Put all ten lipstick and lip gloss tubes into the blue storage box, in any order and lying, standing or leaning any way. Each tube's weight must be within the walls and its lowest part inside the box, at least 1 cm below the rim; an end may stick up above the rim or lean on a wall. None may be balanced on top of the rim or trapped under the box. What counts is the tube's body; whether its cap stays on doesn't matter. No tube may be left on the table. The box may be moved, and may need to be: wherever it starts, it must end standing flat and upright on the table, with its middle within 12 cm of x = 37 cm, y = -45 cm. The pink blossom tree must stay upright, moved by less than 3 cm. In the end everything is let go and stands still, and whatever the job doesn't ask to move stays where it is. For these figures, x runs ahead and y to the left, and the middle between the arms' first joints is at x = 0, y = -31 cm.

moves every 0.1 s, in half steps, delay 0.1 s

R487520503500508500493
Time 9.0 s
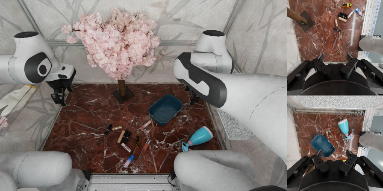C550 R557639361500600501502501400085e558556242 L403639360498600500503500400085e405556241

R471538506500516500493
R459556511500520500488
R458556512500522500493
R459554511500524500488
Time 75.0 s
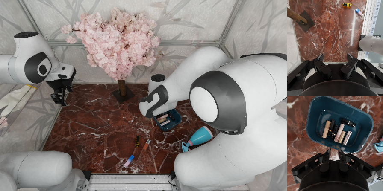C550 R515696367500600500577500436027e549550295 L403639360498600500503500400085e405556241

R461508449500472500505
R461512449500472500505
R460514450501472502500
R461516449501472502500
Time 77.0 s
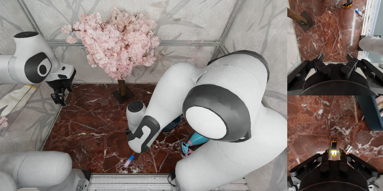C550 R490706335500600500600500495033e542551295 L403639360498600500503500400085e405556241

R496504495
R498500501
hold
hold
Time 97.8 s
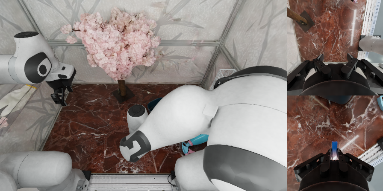C550 R493700327500600500573501431019e542549273 L403639360498600500503500400085e405556241

R539486551499508498490
R538486554499508498490
R538488554500506500490
R538488554500506500490
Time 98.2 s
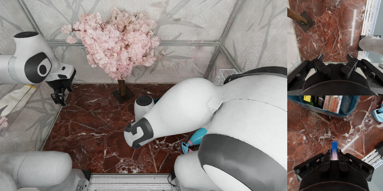C550 R502697339500600500568500427019e544549275 L403639360498600500503500400085e405556241

R537488553500508500490
R535488554499508498490
R535490554499508498490
R538492554499508498490
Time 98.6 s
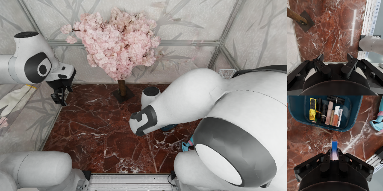C550 R508695349500600500564500423019e544549278 L403639360498600500503500400085e405556241

R538496554500508500490
R537498553500506500490
R537500553500506500490
R537500555500508500490
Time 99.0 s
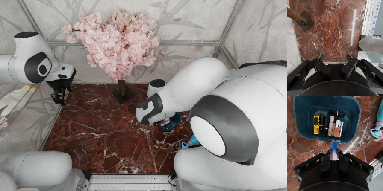C550 R516694360500600500560500420019e546549284 L403639360498600500503500400085e405556241

R537500555500508500490
R537502555500508500490
R537508553499508498490
R536514551499508498490
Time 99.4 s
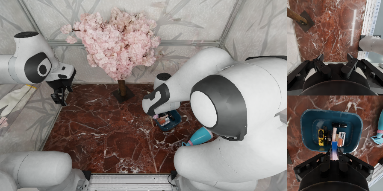C550 R525694372500600501554501416019e550550295 L403639360498600500503500400085e405556241

R525530539500506500490
R516538525500506500490
R508540512
R505530509500504500490
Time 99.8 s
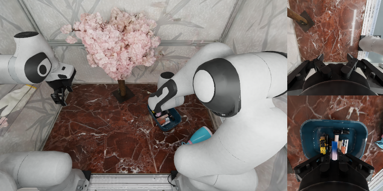C550 R529701378500600499551500414019e555553305 L403639360498600500503500400085e405556241

R502520509
R500518503
R498516501
R500516503
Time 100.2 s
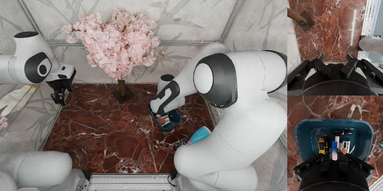C550 R529705378500600500550500413019e557555310 L403639360498600500503500400085e405556241

R500516503
R500514503
R500510503
R501506502502502499514
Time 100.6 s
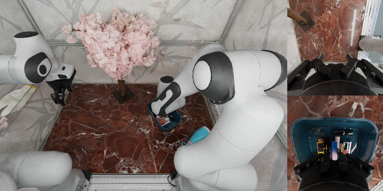C550 R529708379500600500549500413019e558556314 L403639360498600500503500400085e405556241

R500502503502502499508
R498502501500500500508
hold
hold
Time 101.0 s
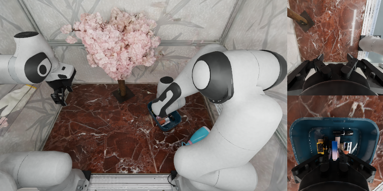C550 R529709379500600500549500413026e558557314 L403639360498600500503500400085e405556241

hold
hold
R500472500
R500446500
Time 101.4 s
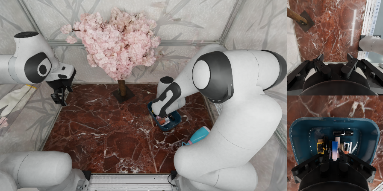C550 R529708379500600500549500413026e557555311 L403639360498600500503500400085e405556241

R500420497500500500540
R499420493500500500540
R496426493500500500540
R498428494500500500540
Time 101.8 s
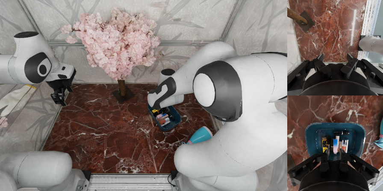C550 R529692379500600501549501413048e552551298 L403639360498600500503500400085e405556241

R498456494500500500537
R497486497498500501528
R500508497497500500519
R501506502500500500510
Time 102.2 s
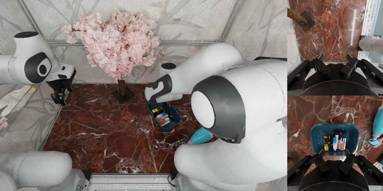C550 R528686378500600500549500413080e549549290 L403639360498600500503500400085e405556241

R501498504
R500498500
hold
hold
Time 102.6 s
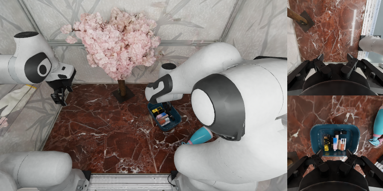C550 R528686378500600500549500413085e550549291 L403639360498600500503500400085e405556241

hold
hold
hold
hold
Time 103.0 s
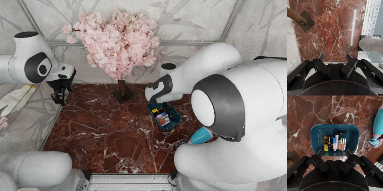C550 R528686378500600500549500413085e550549290 L403639360498600500503500400085e405556241

hold
hold
hold
hold
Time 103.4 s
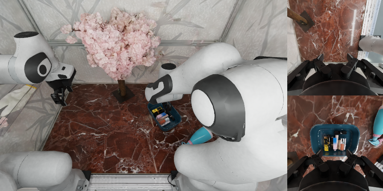C550 R528686378500600500549500413085e550549290 L403639360498600500503500400085e405556241

hold
hold
hold
hold
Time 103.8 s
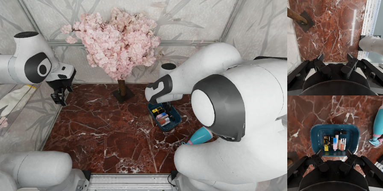C550 R528686378500600500549500413085e550549290 L403639360498600500503500400085e405556241

done
